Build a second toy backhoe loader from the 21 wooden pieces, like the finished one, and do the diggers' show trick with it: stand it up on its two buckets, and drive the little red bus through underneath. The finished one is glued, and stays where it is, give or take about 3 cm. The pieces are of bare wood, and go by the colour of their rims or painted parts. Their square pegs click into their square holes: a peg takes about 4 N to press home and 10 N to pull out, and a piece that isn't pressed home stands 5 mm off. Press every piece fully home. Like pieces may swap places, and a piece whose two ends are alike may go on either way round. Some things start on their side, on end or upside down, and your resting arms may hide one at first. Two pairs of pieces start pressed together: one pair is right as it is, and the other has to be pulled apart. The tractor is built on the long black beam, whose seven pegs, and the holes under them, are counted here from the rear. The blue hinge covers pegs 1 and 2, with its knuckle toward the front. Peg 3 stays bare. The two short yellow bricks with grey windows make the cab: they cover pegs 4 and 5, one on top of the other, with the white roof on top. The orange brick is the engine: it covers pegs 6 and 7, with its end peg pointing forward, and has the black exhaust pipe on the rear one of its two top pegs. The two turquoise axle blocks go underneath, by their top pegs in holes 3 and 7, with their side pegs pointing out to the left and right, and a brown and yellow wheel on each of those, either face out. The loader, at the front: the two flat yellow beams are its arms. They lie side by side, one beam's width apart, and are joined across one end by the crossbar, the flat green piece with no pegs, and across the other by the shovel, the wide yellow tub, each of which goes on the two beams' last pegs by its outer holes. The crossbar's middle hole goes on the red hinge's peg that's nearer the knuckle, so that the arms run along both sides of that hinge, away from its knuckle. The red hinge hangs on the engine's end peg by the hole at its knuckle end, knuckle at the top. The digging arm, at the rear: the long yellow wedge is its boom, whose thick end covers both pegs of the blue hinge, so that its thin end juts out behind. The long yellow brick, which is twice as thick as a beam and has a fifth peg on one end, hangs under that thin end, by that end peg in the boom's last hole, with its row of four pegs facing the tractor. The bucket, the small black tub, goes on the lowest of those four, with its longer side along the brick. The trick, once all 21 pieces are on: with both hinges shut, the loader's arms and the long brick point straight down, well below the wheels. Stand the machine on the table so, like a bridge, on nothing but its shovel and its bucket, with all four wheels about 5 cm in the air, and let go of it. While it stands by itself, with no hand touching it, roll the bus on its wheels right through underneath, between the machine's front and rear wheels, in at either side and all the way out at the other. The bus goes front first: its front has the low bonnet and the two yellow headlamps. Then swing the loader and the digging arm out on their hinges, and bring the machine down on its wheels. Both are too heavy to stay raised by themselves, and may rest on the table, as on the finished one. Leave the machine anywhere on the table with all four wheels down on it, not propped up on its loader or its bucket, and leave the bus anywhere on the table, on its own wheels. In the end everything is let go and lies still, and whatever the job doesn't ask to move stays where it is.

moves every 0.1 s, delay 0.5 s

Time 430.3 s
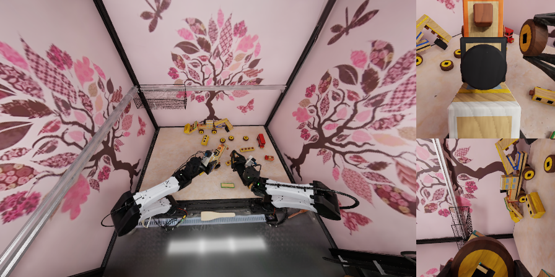C551 R543662354468504595498600495051 L508669343572529563566498425031

R495491508
R495491507
R496491506
R497491505
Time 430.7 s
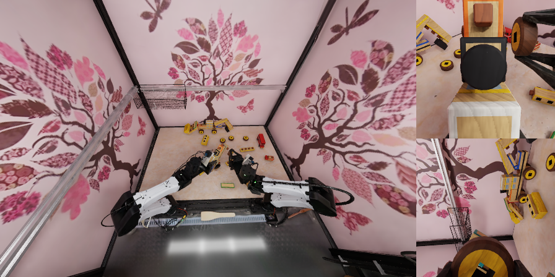C551 R540662355470505595499600494051 L508669343572529563566498425031

R498490505
R498491505
R498491505
R498491505
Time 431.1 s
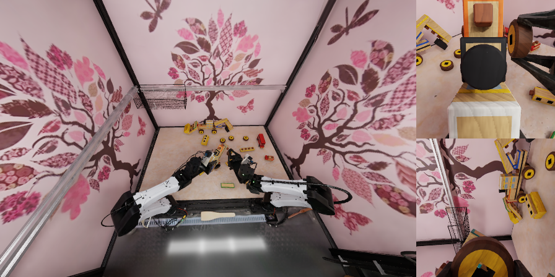C551 R538662356470506595499600494051 L508669343572529563566498425031

R498491505
R498491505
R499492505
R500496503
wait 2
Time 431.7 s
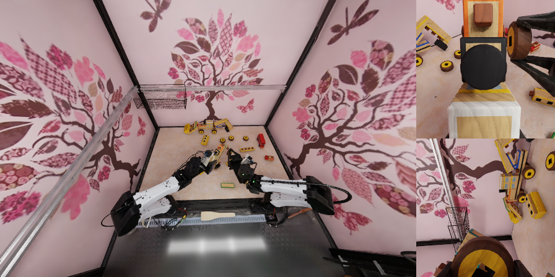C551 R538662356470505595499600494051 L509669343572529563566498425031

hold
R500500501500501499490
R501499502
R501499502
